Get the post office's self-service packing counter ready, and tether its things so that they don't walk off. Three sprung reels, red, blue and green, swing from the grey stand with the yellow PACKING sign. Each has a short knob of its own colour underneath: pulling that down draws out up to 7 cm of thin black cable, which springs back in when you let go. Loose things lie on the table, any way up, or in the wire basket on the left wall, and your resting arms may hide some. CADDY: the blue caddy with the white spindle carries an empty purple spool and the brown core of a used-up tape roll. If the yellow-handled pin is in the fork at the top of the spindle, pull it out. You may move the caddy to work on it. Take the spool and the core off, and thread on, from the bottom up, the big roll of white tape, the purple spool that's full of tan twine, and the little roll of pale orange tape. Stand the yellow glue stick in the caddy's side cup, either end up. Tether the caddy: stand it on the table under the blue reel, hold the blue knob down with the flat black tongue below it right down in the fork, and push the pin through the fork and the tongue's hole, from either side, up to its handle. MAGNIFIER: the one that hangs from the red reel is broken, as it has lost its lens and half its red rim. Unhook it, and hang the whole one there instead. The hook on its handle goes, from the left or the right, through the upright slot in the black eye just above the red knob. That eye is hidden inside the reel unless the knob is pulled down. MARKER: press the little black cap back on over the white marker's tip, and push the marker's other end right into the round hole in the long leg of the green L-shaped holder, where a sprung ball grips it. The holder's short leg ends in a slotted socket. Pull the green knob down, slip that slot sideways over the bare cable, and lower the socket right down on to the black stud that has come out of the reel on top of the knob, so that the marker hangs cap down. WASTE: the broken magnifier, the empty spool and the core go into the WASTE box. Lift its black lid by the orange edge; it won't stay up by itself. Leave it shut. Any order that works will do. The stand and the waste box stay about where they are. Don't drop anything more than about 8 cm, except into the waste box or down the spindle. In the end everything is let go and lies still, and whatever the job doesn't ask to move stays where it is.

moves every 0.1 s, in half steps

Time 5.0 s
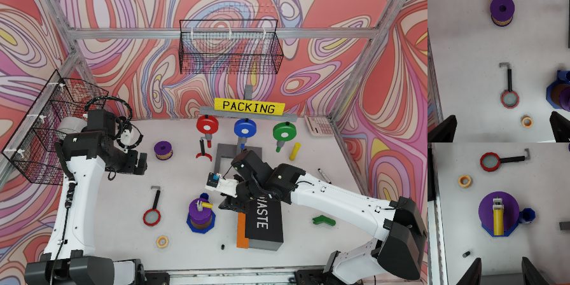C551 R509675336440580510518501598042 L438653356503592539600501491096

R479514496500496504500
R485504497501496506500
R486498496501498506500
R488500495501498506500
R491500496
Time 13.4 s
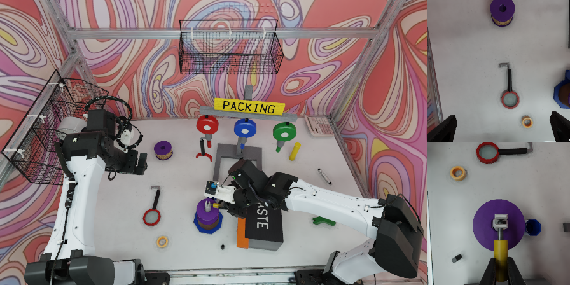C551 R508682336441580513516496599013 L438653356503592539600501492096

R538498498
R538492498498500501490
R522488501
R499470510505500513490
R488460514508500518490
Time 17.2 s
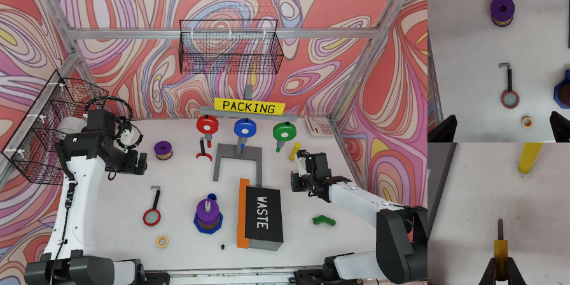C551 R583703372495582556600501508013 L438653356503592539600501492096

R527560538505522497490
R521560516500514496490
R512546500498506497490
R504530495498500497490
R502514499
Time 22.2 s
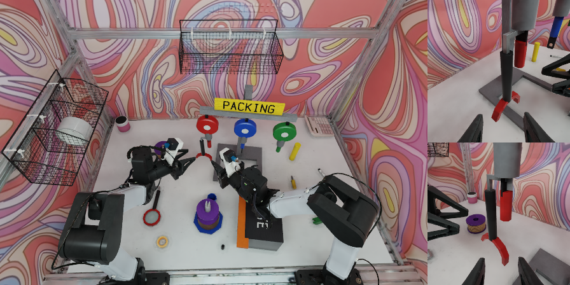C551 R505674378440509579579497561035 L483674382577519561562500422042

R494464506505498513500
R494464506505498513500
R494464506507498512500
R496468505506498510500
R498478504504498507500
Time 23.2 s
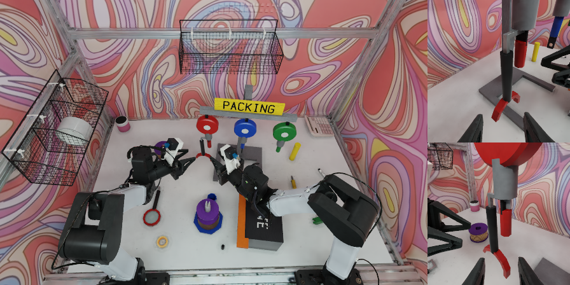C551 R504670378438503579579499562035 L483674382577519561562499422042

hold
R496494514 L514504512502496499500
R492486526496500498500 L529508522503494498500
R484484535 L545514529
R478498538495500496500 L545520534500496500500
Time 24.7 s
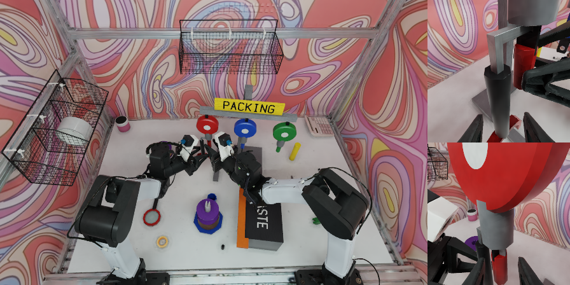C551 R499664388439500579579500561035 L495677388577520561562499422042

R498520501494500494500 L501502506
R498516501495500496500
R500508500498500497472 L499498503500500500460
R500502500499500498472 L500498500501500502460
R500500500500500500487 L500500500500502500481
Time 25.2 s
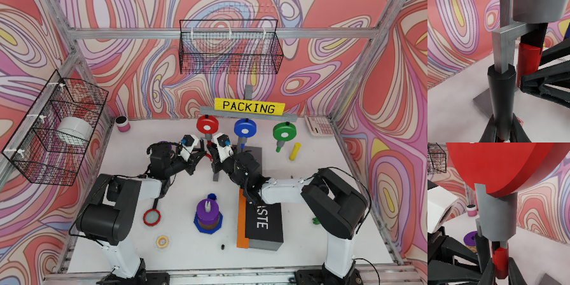C551 R498667388439504579579500561014 L495678389577519561563499422013

R500500500500500500494 L500500500500502500487
R500500500500500500494 L500500500500502500487
R500500500500500500494 L500500500500502500487
R502504499502500503490 L496502500
R504508495507500508490 L489504502500500500490
R502522496505500504490 L491504501
R502536499501500502490 L493504500
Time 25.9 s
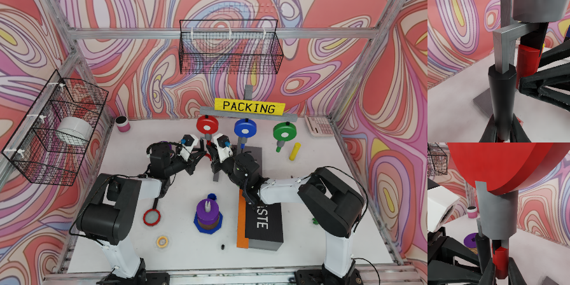C551 R498667388439501579579500561014 L494678389577519561563499422013

R505540497 L495504499
R505542497495500496490 L496504498
R507538496495500496490 L496504498
R506536494494500494490 L496504498
R506536494494500494490
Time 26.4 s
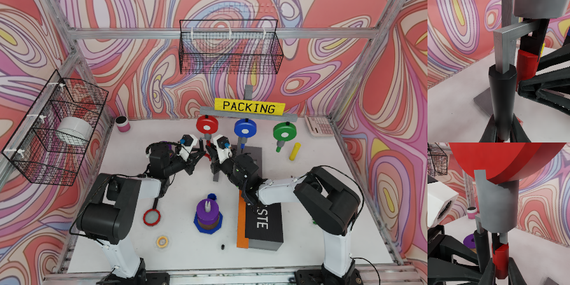C551 R498668389438500579579500562014 L494678389577519561563499422013

R506536494494500494490
R507536496494500494490 L501504497
R506536494494500494490 L501504497
R508536493494500494490 L501504497
R507530496495500496490 L501504497
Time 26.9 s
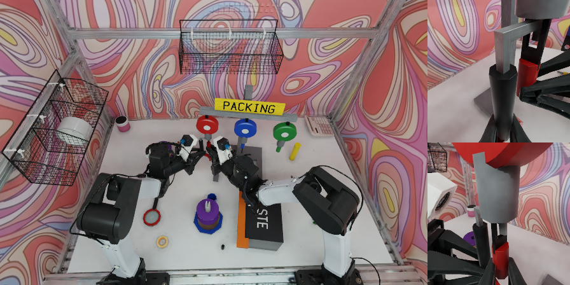C551 R498670388438501579579499562014 L494678389577519561562499422013

R503522498
R504518500
R503514501
R504514500
R503514501
R503514501
R503512501 L500496500
R503512501 L498494501
R503512501 L498494501
R503510501 L498494501
R503510501 L500494500
R503510501 L500494500
R503510501 L500494500
R503512501 L500496500
R503512501 L498496501
R503510501 L498496501
R503512501 L500496500
R503510501 L492496498501502502490
R503510501 L482496497
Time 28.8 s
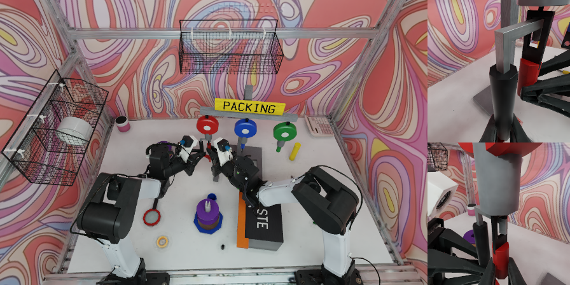C551 R498671388438501579579499562014 L493679389577520561562499422013

R503510501 L472496500
R503510501 L466494501
R503510501 L467494503
R501506502 L473500502500502500490
R499504503 L487506498
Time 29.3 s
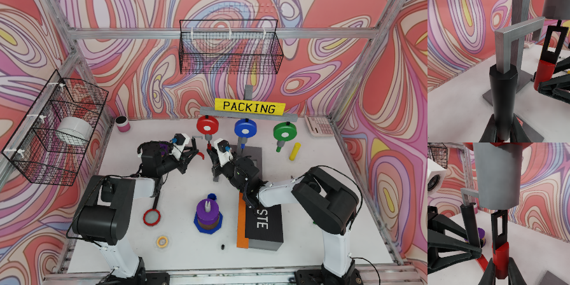C551 R498672387438502578578499562014 L487677390575519563564500423013

R499504503 L496508498
R499504503 L501508495
R499504503 L502508496
L502508496
L501508497
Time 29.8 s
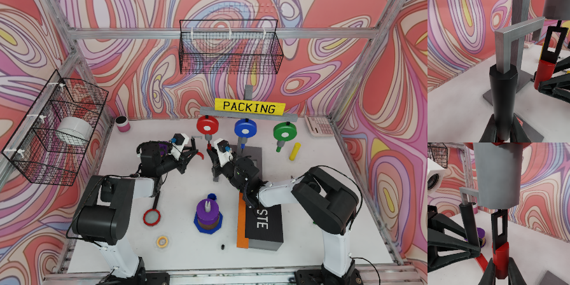C551 R498672387438502578578499562014 L487677390576518562564499423013

L501508497
L499508498
L500508500
L500508500
L500506500
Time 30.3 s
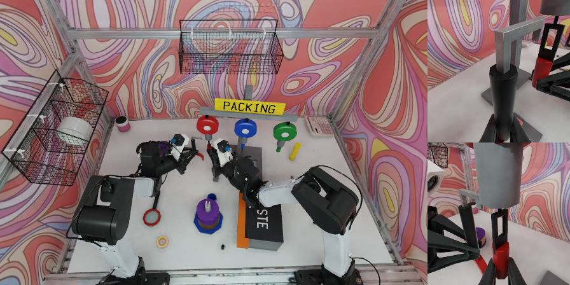C551 R498672387438502578578499562014 L487678389577519561562499422013

L501504502
hold
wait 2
R501504502
R499482503496502498490
R496460505495502496490
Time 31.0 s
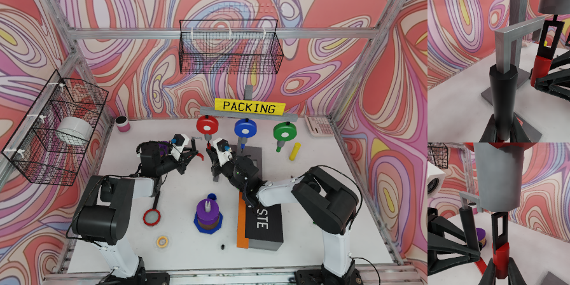C551 R498672388438502578578499562014 L487678389577519561562499422013

R501450502496502498490
R507442496500502500490
R508450493
R506460494505500504490
R504462495506500506523 L485536458466494509490
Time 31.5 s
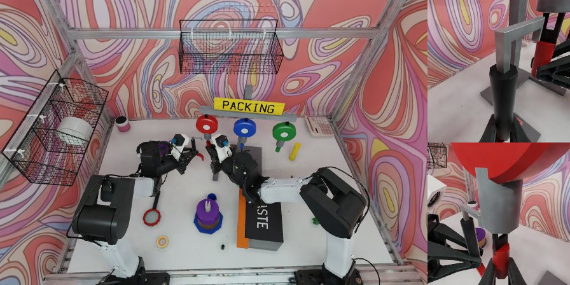C551 R498669388438507578578500562016 L487679389577521561563498422013

R504464495506500506523 L466572415431488517490
R519464477509504507517 L467540389423488520490
R530444457521504511500 L473504379431488520490
R532442437523498507500 L479490378430486518490
R528420433528492509500 L483490380423482520490
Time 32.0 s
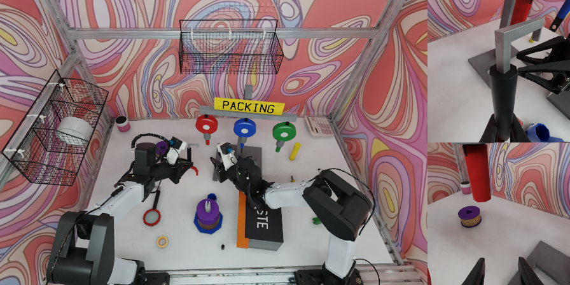C551 R505680384442520579581501559035 L483676373570547554568479430013

R521422434528478497517 L495484385421480519490
R521440434528468484517 L502482385419478520490
R543454440527460468508 L514486390417478521490
R562464445529456455500 L522494396415478522490
R573460443532456448500 L535502402415478522490
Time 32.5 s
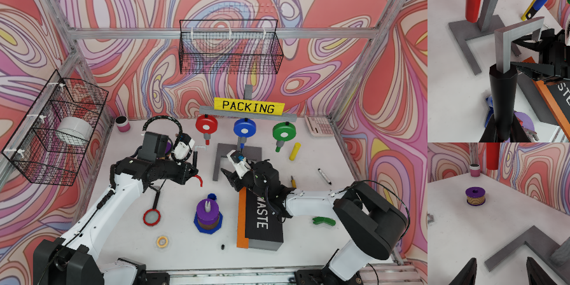C551 R517680375436531571571487569052 L489665358561571535575462446013

R568456434535452445500 L543508407418478523490
R547446426538448443500 L554522410423480522490
R537442425540448442500 L560524413427482522490
R521452413538448438500 L560538416432486519490
R510456406538446438500 L558548417436488517490
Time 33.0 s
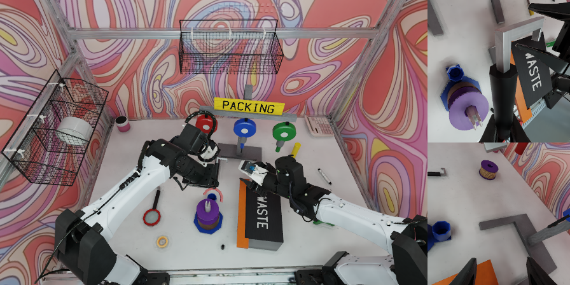C551 R530675363435547560544459580052 L506666345553585506581451466013

R506458408537450436500 L540552423447490517490
R504460409539454435500 L532546428455494515490
R501464411539458435500 L514526450470496508490
R500466414539460435500 L503510466480496505490
R494472415536458435500 L496504477486496504490
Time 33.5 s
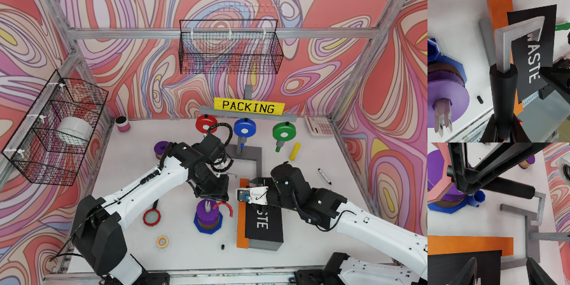C551 R531673344444567549501441581052 L512673337548587491584451475013

R491480417533458434500 L492502479487496505490
R485480416534458436500 L492502479489498504490
R481482416532458437500 L493502481489498504490
R479484417532456440500 L494504482490498503490
R479484422530458441500 L495504487492500502490
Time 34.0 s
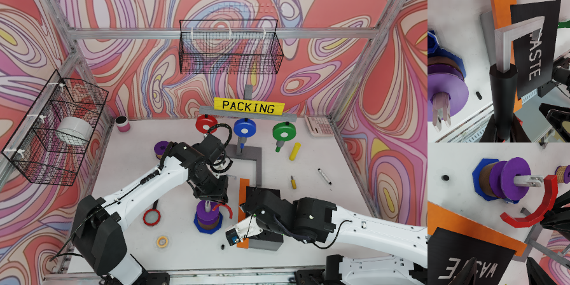C551 R526673324462581544454442568052 L512673336547587488585451478013

R481486425529460443500 L498502492
R480488426527460444500 L498502497
R485494432526458443500
R488496437525454441500
R493500444524454442500
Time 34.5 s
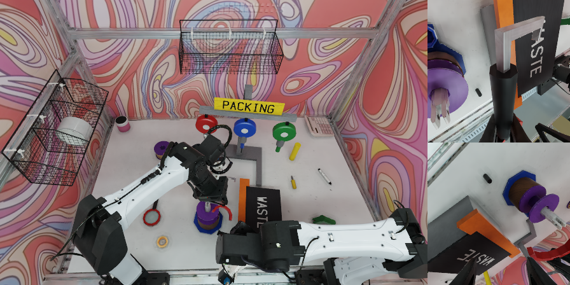C551 R522675309485587548420461546052 L511673335547587486585451479014

R496502449523452440500
R501506458522452443500
R506510464519452442500
R510518473516456449500
R507522477513458455500
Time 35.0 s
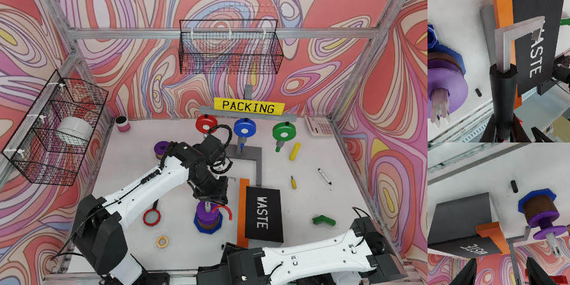C551 R521679301502584554404486526052 L511673335547587486585451479014

R515534498507468465500
R520544514504476472500
R518530519503482482500
R508510518502484492500
R496496509502484499500
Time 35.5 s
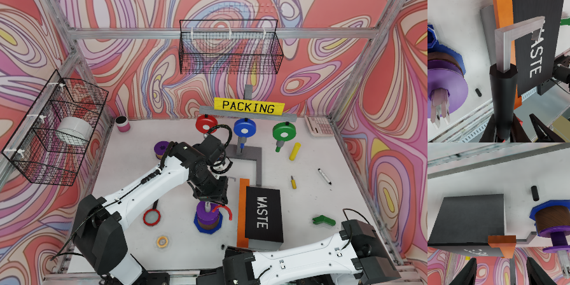C551 R525686303511582556402501519052 L512673335547587486585451479014

R495494503500484500500
R497492502500484500500
R496492500500484500500
R498492501500486500500
R498492501500486500500
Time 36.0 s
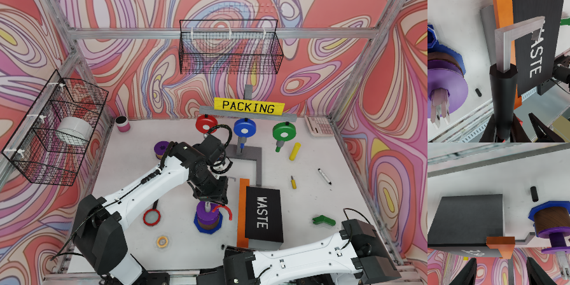C551 R525686303510582556401501517052 L512673335547587486585451479014

R498490501500488500500
R496492500500490500500
R497496499502494499500
hold
hold
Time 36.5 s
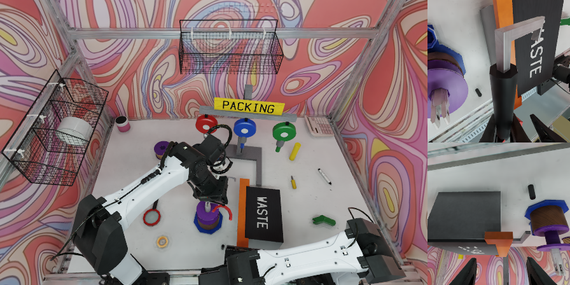C551 R524684303508582557401501512052 L512673335547587486585451479014

hold
hold
R492514507498498504500
R487526513498494508500
R489536521498494508500
R492534526499496510500
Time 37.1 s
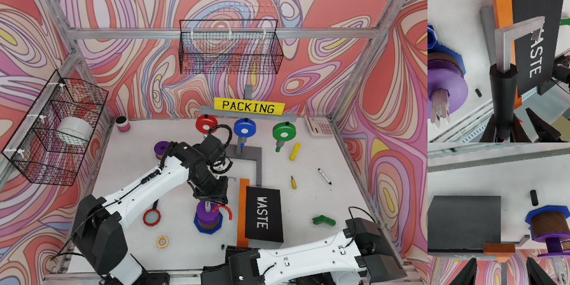C551 R525689305506582557400501510052 L512673335547587487585451479014

R494532529498500508500
R498534529499500505500
R498526524499502503500
R501520518
R494508510
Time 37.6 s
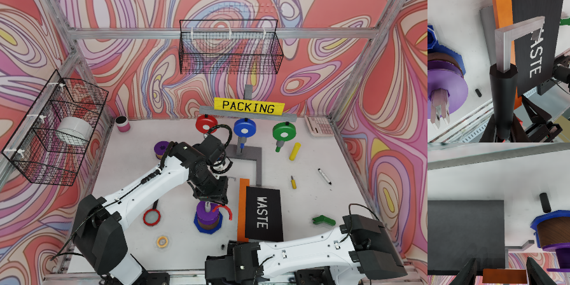C551 R527695310507582556401501511052 L512673335547587487585451479014

R496504505
R493498504
R495498503
R497498502499502503495
R498498504499502503495
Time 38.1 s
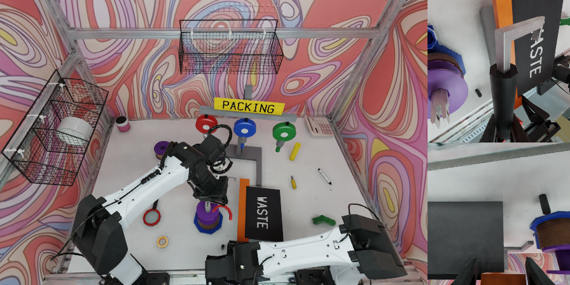C551 R526696310506583556401500510048 L512673335547587487585451479014

R498498504501502502495
R498498501500500500495
R497498499500500500495
R497498499500500500495
R497498499500500500495
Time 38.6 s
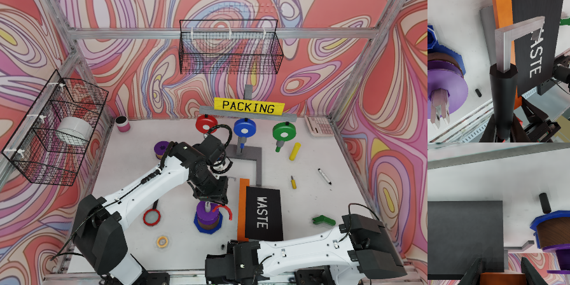C551 R526696310506582556401500511039 L512673335547587487585451479014

R497498499500500500495
R499498498500500500495
R500498500500500500495
R502498499500500500495
R502498499500500500495
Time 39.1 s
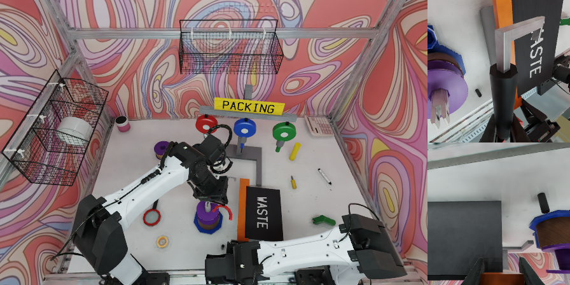C551 R526696310506582556401499511036 L512673335547587487585451479014

R500498500500500500509
hold
R499478494502500511500
R497460490502502522500
R499448491502502527500
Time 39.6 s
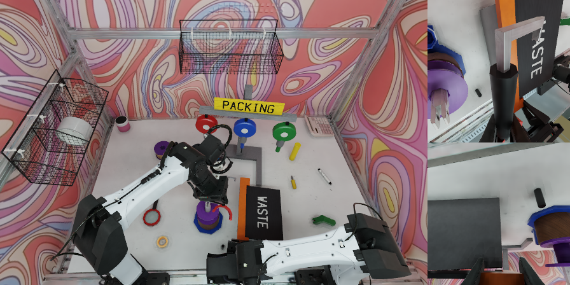C551 R525693310502583556401494512037 L512673335547587487585451479014

R502448492502500527500
R507458491503498521500
R512466493504496519500
R515468494506496518500
R516466495506498518500
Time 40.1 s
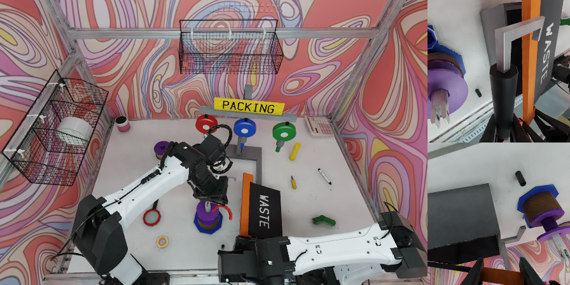C551 R526684309488582556404477513037 L512673335547587487585451479014

R517466497506498518500
R518466499507498517500
R520468498507498517500
R521468499507498517500
R523472500506498515500
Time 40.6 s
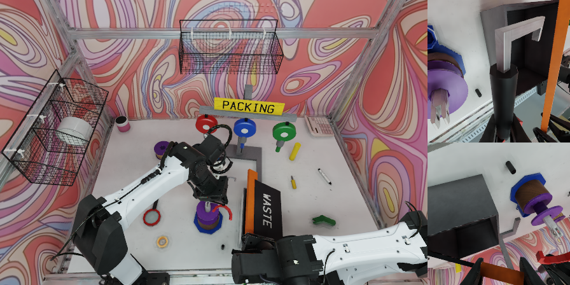C551 R530677309478579557407465513038 L512673335547587487585451479014

R523472500506500515500
R528476500506500515500
R533478501507500512500
R536480502507500512500
R536482502506502510500
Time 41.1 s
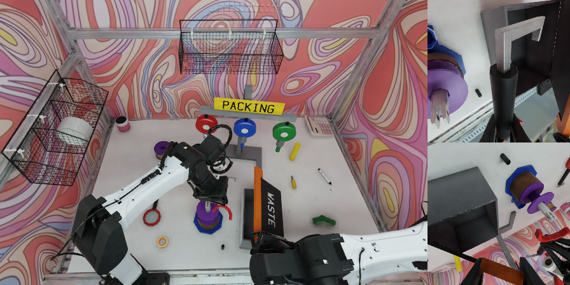C551 R534672308470576558411456511037 L512673335547587487585451479014

R534484503507504512500
R533486504505504513500
R531488505506504515500
R531488505505506516500
R530490503505506516500
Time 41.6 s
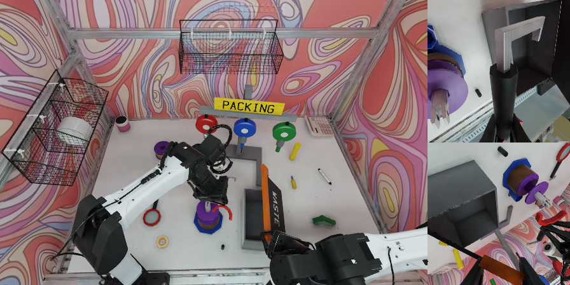C551 R541667308462571559415448509037 L512673335547587487585451479014

R528490504506508518500
R529492506506508518500
R529492506504508519500
R528492504502508520500
R525492504503508521500
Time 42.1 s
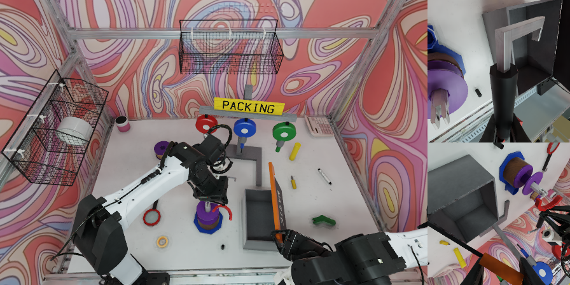C551 R548664308455566560421439508037 L512673335547587487585451479014

R517494501502506520500
R508494498504502519500
R500500500503502512500
R496502500503504510500
R491504501501504506500
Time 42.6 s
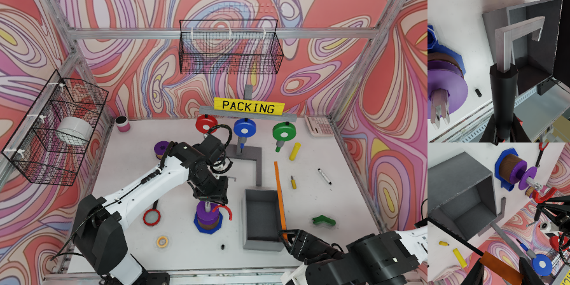C551 R551663308450562561426434507036 L512673335547587487585451479014

R489504502501504506500
R489504502501504506500
R488504500501504506500
R488504500501504506500
R489504502501504506500
R491504501500504504500
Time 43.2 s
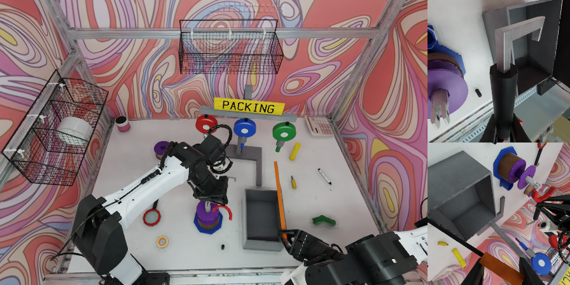C551 R550663308450561562426433506037 L512673335547587487585451479014

R493504500
R495502499
R495502499
R496502498
R496502498
